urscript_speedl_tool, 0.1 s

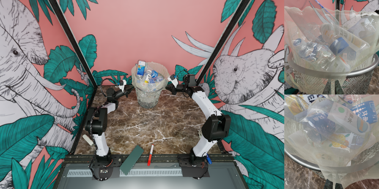R 194 608 570, -78 41 47, 52 1 86, 3. L -69 613 579, 87 -17 46, 46 -2 -89, 3. Camera 890, 0 78 63, 100 0 0

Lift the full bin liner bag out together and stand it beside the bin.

speedl(in_tool([0.157, -0.007, -0.062, -0.09, 0.08, 0.01]), a=5) # right
rq_move(255) # right
speedl(in_tool([0.171, -0.011, 0.036, -0.08, -0.02, 0.06]), a=5) # left
rq_move(255) # left
